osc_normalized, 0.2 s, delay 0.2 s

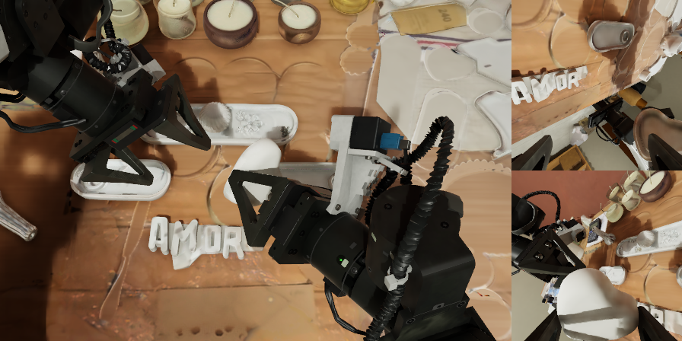R 252 -68 191, 70 65 -28, 24 -59 -77, 68. L 294 32 168, -17 -65 -75, 15 -76 63, 89. Camera 43 -66 625, 46 1 -89, 1 -100 0

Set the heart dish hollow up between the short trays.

[0.000, 0.000, 0.000, -0.001, -0.002, -0.004, -0.14, -0.022, -0.044, 0.044, -0.052, 0.161, 0.108, -0.91]
